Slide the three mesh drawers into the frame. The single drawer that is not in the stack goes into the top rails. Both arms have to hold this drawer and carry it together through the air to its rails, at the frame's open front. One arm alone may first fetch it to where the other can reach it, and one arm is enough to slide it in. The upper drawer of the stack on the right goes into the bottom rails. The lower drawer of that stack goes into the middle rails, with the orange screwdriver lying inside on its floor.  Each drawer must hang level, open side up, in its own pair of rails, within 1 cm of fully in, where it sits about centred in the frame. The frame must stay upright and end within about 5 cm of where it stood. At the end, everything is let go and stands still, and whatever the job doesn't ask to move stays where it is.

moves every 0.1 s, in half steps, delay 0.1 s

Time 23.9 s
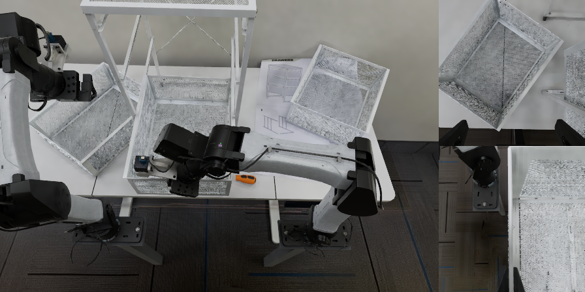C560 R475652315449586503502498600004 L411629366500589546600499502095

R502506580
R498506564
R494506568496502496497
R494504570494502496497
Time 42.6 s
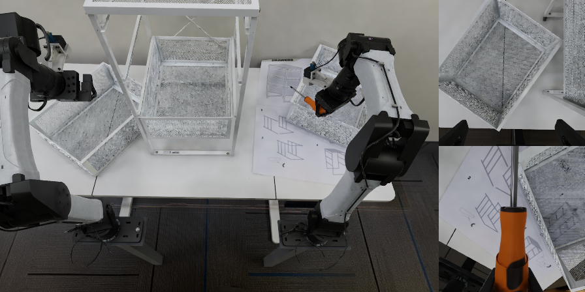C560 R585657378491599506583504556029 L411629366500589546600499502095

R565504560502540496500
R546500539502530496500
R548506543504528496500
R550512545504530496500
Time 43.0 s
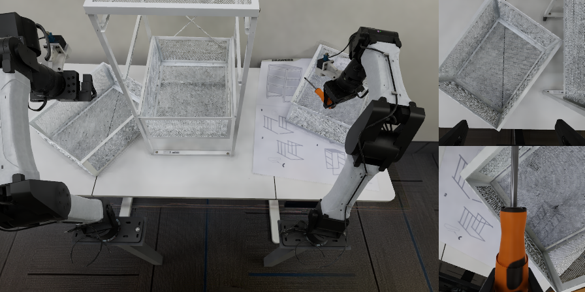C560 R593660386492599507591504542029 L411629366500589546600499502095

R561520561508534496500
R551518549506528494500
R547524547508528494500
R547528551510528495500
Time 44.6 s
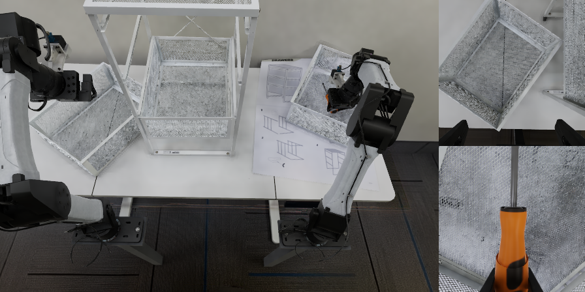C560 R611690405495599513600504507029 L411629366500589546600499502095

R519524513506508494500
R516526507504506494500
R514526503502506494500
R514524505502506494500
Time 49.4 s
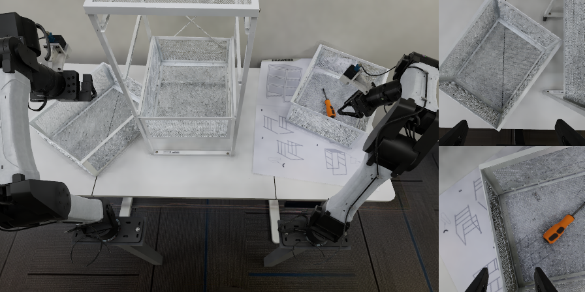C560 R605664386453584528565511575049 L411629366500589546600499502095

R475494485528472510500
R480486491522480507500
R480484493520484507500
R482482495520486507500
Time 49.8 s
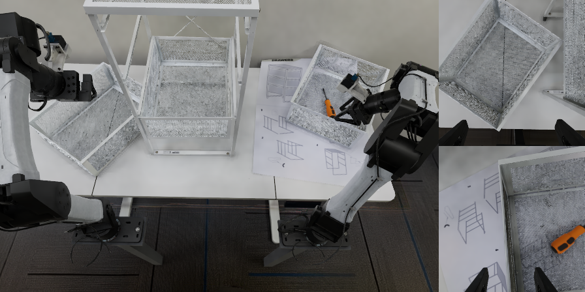C560 R603667384447580528556508583049 L411629366500589546600499502095

R480488491518486509500
R483490489516486509500
R483490489516486509500
R484488491514490509500
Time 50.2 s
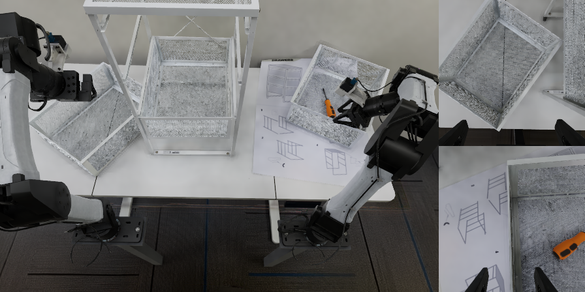C560 R602668382444578528551505586050 L411629366500589546600499502095

R486484495512492507500
R486480497512496507500
R488478499510496507500
R488478497508498506500
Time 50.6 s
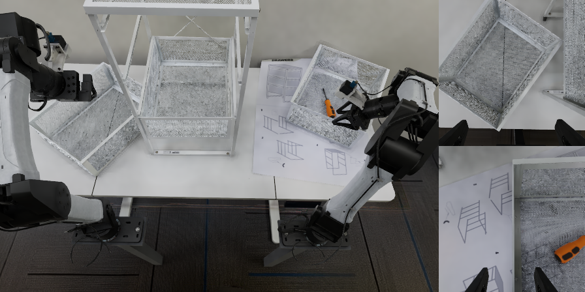C560 R601669382443577529548503588050 L411629366500589546600499502095

R488476497508498506500
R490478497506498506500
R492484496
R494494496
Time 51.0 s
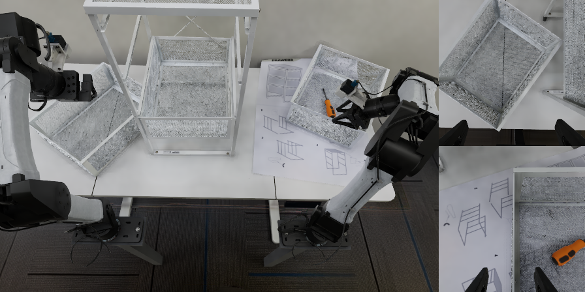C560 R600667382442575531547500588050 L411629366500589546600499502095

R498498498
hold
hold
hold
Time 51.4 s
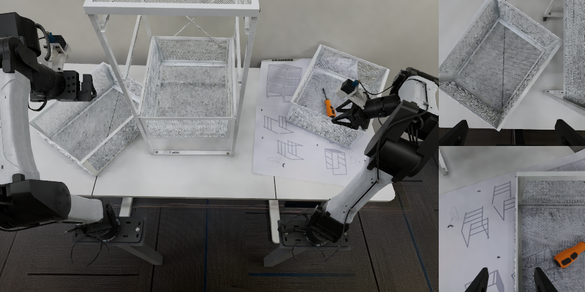C560 R599667381440574530547501588050 L411629366500589546600499502095

hold
hold
hold
hold
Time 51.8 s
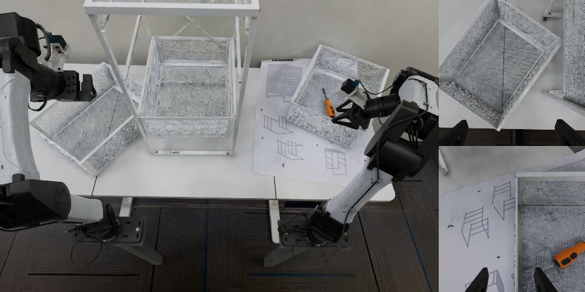C560 R599666382440574531547501588050 L411629366500589546600499502095

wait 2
R496518504
R492530508500502498500
R487548509
R485558509
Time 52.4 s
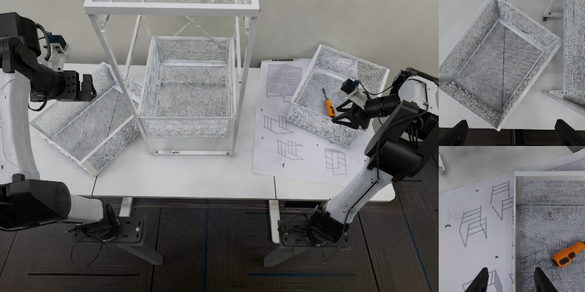C560 R600668382441574531547501588050 L411629366500589546600499502095

R485552511
R487544513
R489534511
R489532509
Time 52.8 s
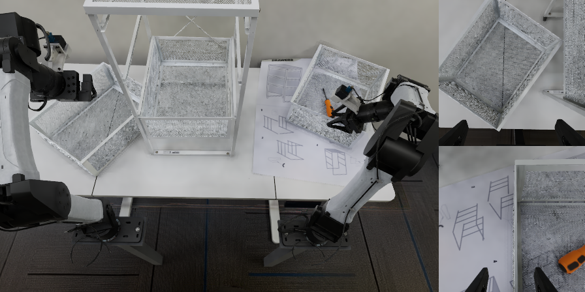C560 R598674383441574532548500588050 L411629366500589546600499502095

R488532507
R486536503
R486538501
R486538503
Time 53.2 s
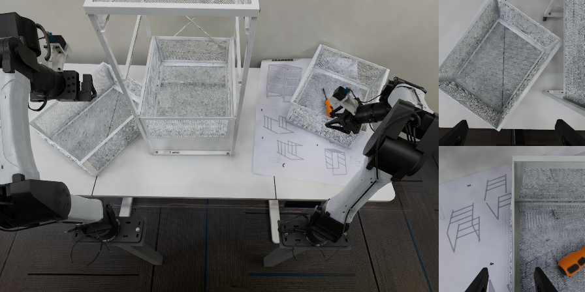C560 R598676384442574533548499588050 L411629366500589546600499502095

R486536503
R486532503
R488530499
R490526499494500502500
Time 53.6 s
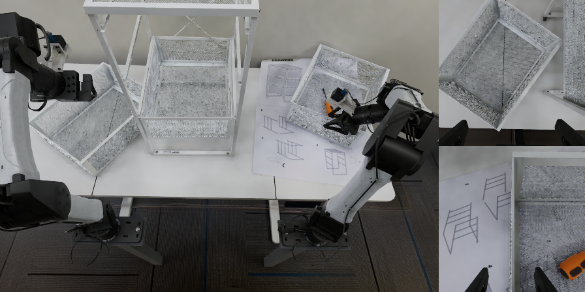C560 R597678384442574534548498588050 L411629366500589546600499502095

R488526497494500504500
R488526497494500504500
R488526497494500504500
R490520497494500502500
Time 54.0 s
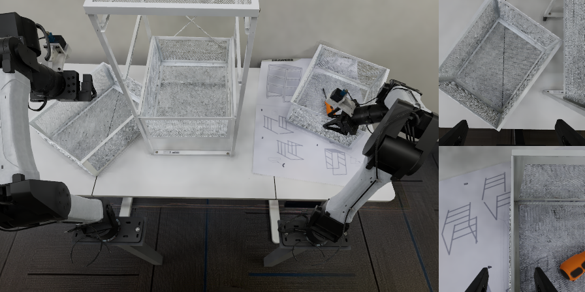C560 R597679384442574533548498588050 L411629366500589546600499502095

R494510500
hold
hold
hold
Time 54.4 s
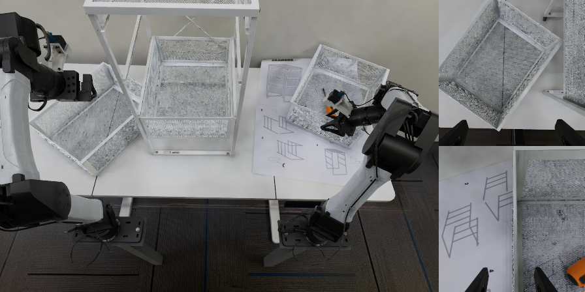C560 R596681384441574532548500588050 L411629366500589546600499502095

hold
R500502498500498500460
R500502498500498500460
R500502496498498500469
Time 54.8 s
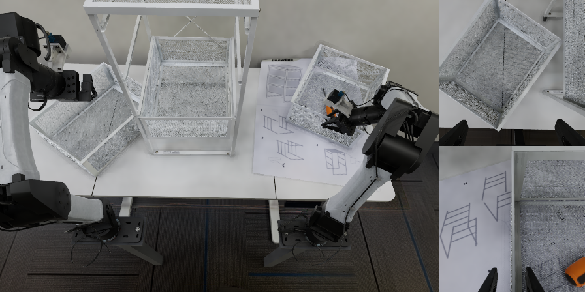C560 R597680385442574533548498588021 L411629366500589546600499502095

R495506486492500504489
R499508490494502504500
R498506492
R500506494
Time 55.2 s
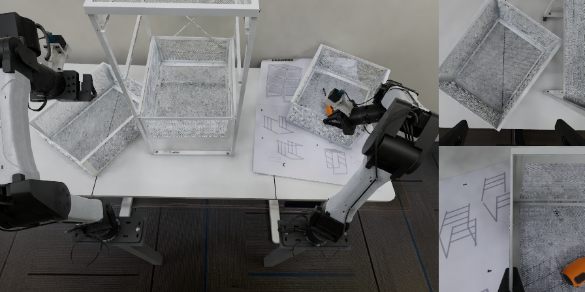C560 R596680385442574533548499588003 L411629366500589546600499502095

R502484506510496499497
R505460516524494495497
R506428528541490490497
R508396538557486487497
R497354520559488485497
R488312501561488483497
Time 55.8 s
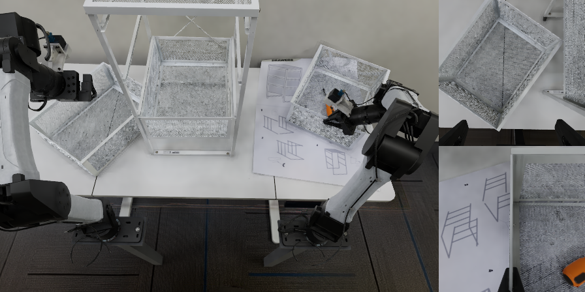C560 R596679384442575532548500588003 L412629366500589546600499502095

R471280484563492483497
R461266480567494482497
R445272477567498484497
R429288472563500485497
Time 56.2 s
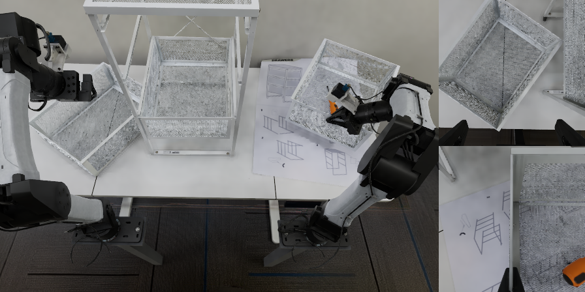C560 R591664375443575533550500587003 L412629366500589546600499502095

R416308465559502487497
R410320457555506489497
R409334451555510491497
R411344447554514493497
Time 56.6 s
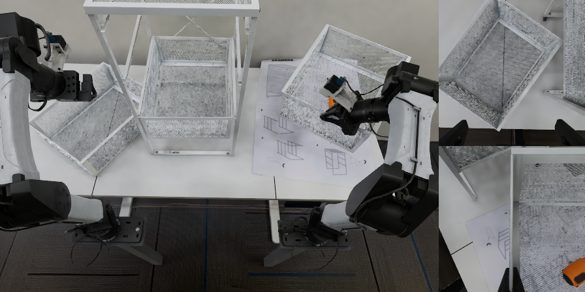C560 R575642361447575539555495583003 L412629366500589546600499502095

R415358445554520495497
R423366448554524499497
R436378458554528505497
R449386473553534511497
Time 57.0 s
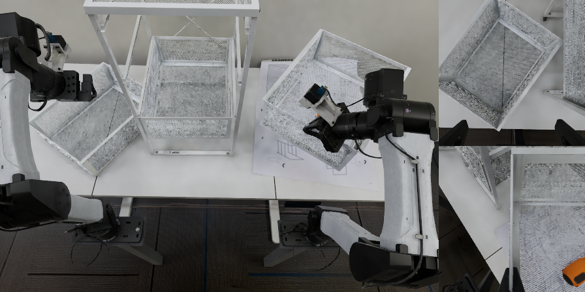C560 R558633343450576541560497580003 L412629366500589546600499502095

R464398494551536513497
R469400512549540519497
R476402531551542521497
R478406541553546523497
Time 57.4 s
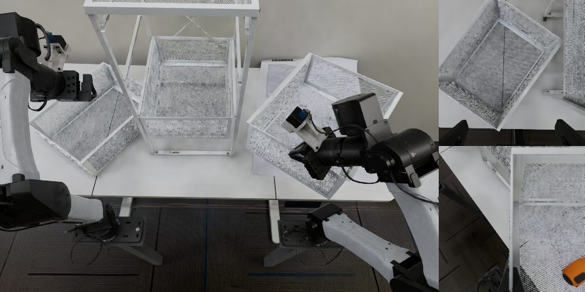C560 R549634327451580536562503579003 L412629366500589546600499502095

R477412545553546525497
R475418545550546529497
R470424542548546531497
R466432536546544529497
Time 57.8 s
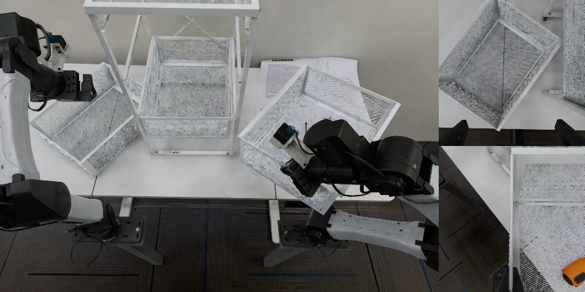C560 R542636318455582536563501577003 L412629366500589546600499502095

R445432519546540531497
R425436508545538527497
R406430493545532527497
R395414484544526533497
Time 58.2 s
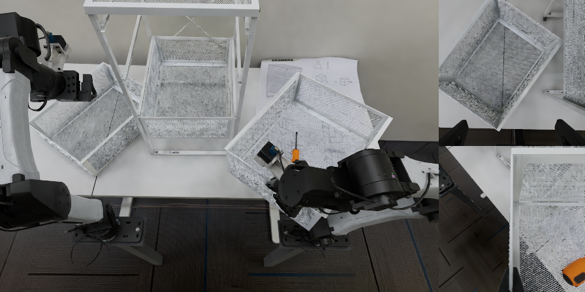C560 R532638308456581539565498576003 L412629366500589546600499502095

R395400472544518536497
R400398462542510534497
R411400451540504532497
R417408445541498526497
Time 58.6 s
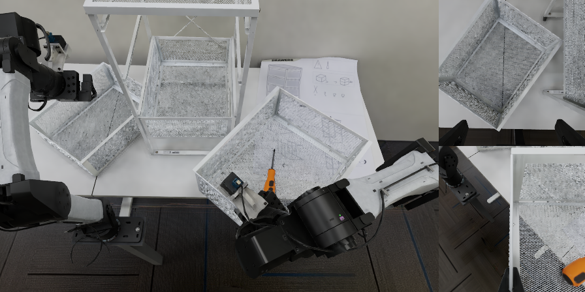C560 R513636291453577542566500575003 L412629366500589546600499502095

R425416440541492522497
R429418438541488518497
R429418438543484516497
R427420438543482514497
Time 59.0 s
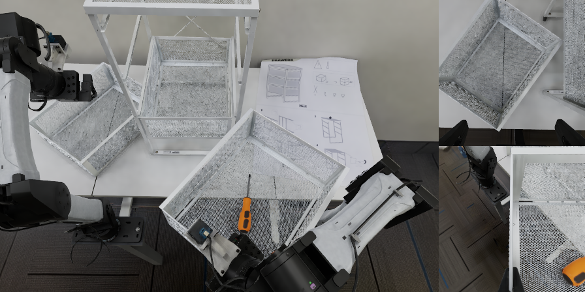C560 R499634270447576538561503579003 L412629366500589546600499502095

R423430442541476512497
R419440445541472510497
R417448485544460502497
R415452517546450497497
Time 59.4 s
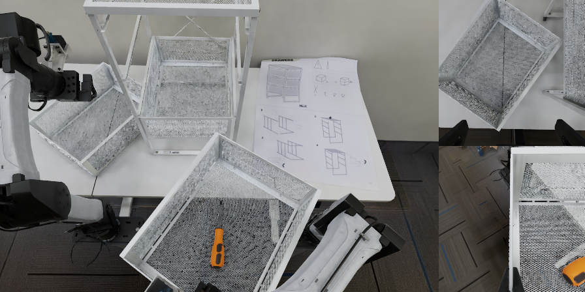C560 R485634249442575532552503586003 L412629366500589546600499502095

R438448577544440492497
R449436623542438496497
R477430633536440504497
R503408622529444514497
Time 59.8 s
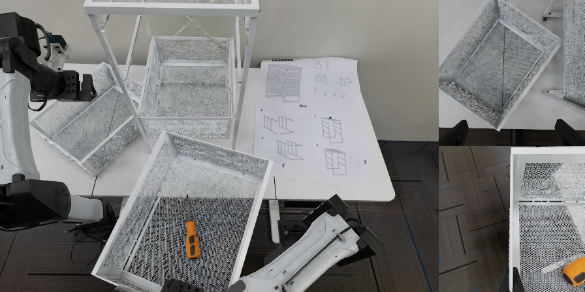C560 R476641254446581523529492595003 L412629366500589546600499502095

R506390580523458525497
R495390546520472531497
R480400529520484533497
R474412531520492533497
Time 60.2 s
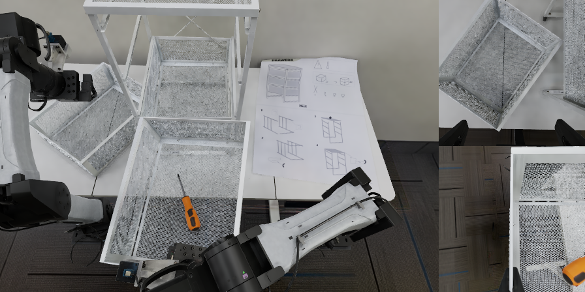C560 R480639263448584514511490599003 L412629366500589546600499502095

R476412537520496533497
R476410539520498535497
R476412541520500535497
R480418541518504531497
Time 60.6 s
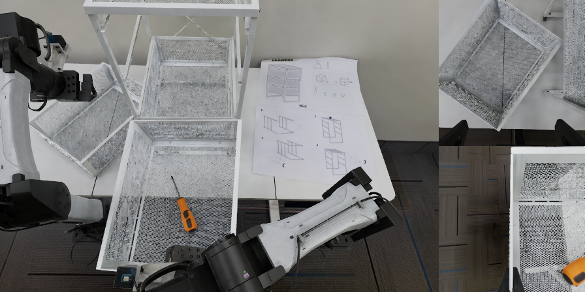C560 R479638262446583511506491599003 L412629366500589546600499502095

R484432539519508527497
R484454539519510521497
R486480537519512513497
R490496530516512507497
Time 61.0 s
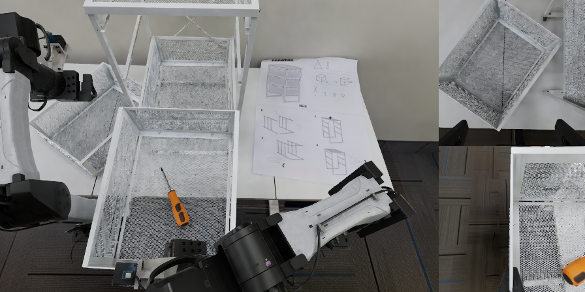C560 R478628263437577511504490599003 L412629366500589546600499502095

R491502522512510503497
R493504516510508503497
R493506512506506500497
R496506506
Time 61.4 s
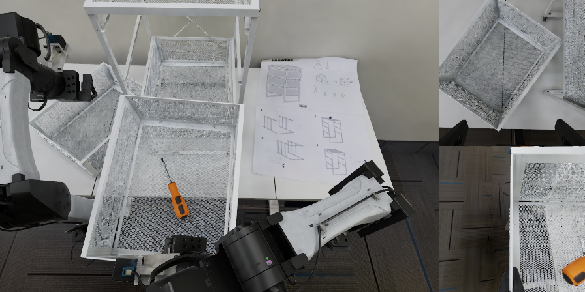C560 R477627266435574517508485598003 L412629366500589546600499502095

R498510502
R498510498
R498510496
R498510496
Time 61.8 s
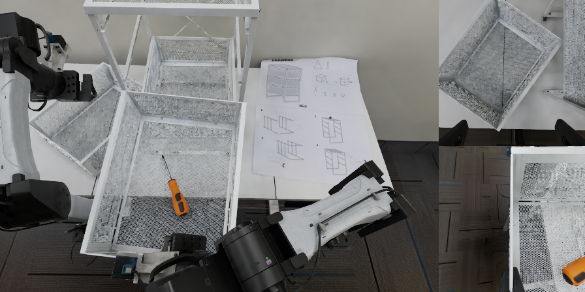C560 R477627267435574518509484598003 L412629366500589546600499502095

R501506510498498498497
R505500520496496498497
R507496526494494500497
R513494523494490498497
R518488509492486500497
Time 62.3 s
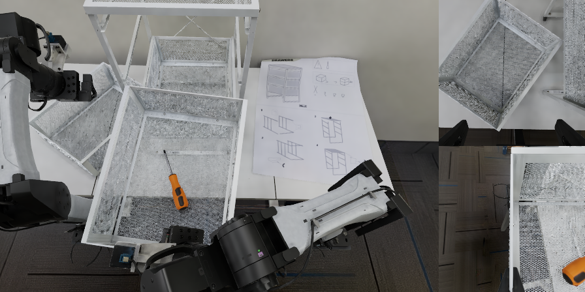C560 R475628272436574522512482598003 L412629366500589546600499502095

R520480499490484501497
R520478495488484503497
R518480497488484503497
R518482499488484503497
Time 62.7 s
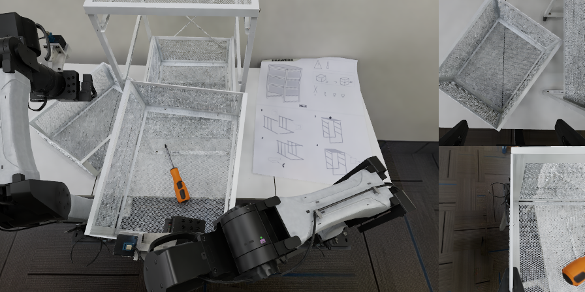C560 R476627275436574521511483598003 L412629366500589546600499502095

R514484495488486501497
R513484489488486503497
R511486483490486503497
R511484479490486503497
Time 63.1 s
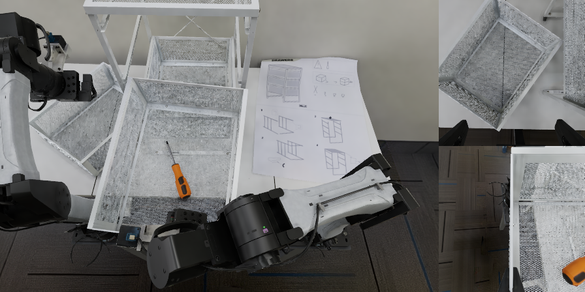C560 R477627277436575520511483598003 L412629366500589546600499502095

R511484481490486503497
R511484481490488503497
R509486482490488503497
R505490486492492504497
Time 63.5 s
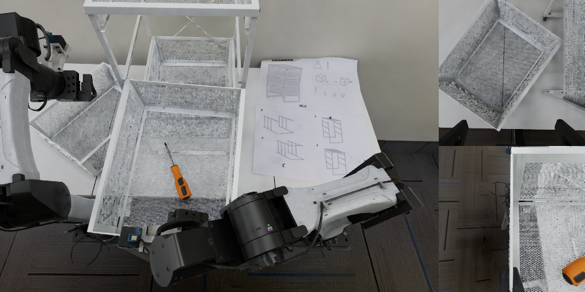C560 R478626276436575516508485599003 L412629366500589546600499502095

R501496488496494502497
R496502492
R494502496
R494502498
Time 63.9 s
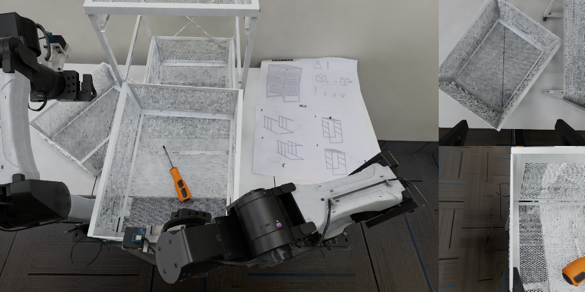C560 R479625275435575513505488599003 L412629366500589546600499502095

R496500498
hold
hold
hold
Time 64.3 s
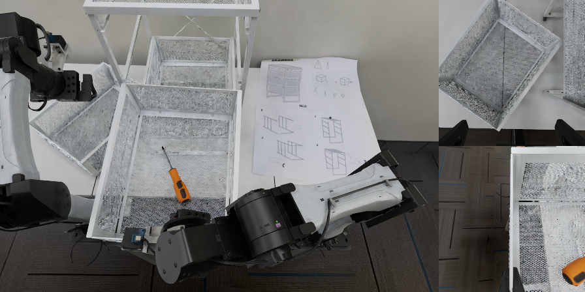C560 R479625275434574512505488599003 L412629366500589546600499502095

hold
R498500508
R497498514500504500497
R497496514
R495496518
R493496518
R489496515
R485494511
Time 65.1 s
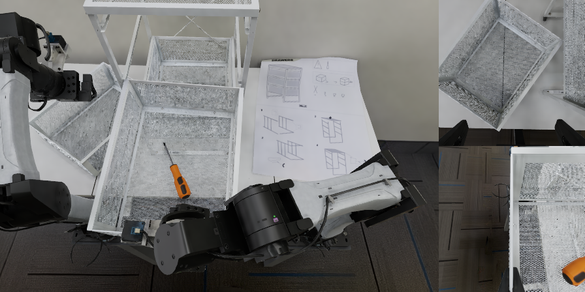C560 R478625277435574514507488599003 L412629366500589546600499502095

R484494507
R484492507498494502497
R483490509498494504497
R484490505498494504497
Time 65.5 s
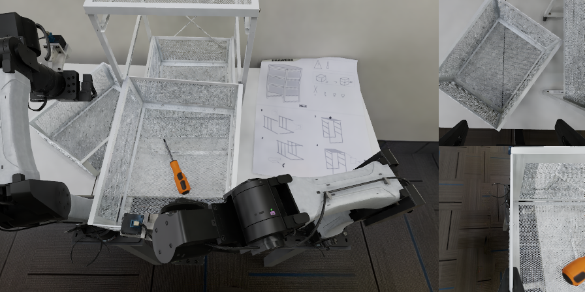C560 R477625280435575514507487599003 L412629366500589546600499502095

R490490505496494504497
R496490506496494504497
R500490508496494506497
R502490506496492506497
